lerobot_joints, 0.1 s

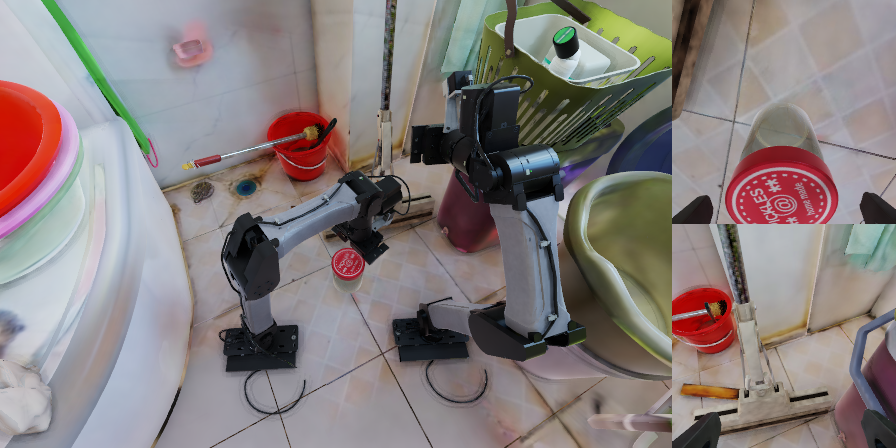R joints 13 68 110 -71 10 5, 277 -196 463, 87 2 -49, 3 -100 0, 92. L joints -56 102 94 -80 2 -5, 187 -46 168, 0 -3 -100, -78 -63 2, 92. Camera -180 21 862, 54 -1 -84, -5 -100 -2
{"right_j1.pos": 12.7, "right_j2.pos": 68.0, "right_j3.pos": 109.9, "right_j4.pos": -70.8, "right_j5.pos": 10.2, "right_j6.pos": 5.0, "right_grip.pos": 100, "left_j1.pos": -55.9, "left_j2.pos": 101.6, "left_j3.pos": 93.9, "left_j4.pos": -80.0, "left_j5.pos": 1.6, "left_j6.pos": -5.0, "left_grip.pos": 100}

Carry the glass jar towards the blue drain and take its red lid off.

{"right_j1.pos": 12.7, "right_j2.pos": 68.0, "right_j3.pos": 109.9, "right_j4.pos": -70.8, "right_j5.pos": 10.2, "right_j6.pos": 5.0, "right_grip.pos": 100, "left_j1.pos": -55.3, "left_j2.pos": 104.8, "left_j3.pos": 96.4, "left_j4.pos": -81.7, "left_j5.pos": 0.5, "left_j6.pos": -4.3, "left_grip.pos": 100}
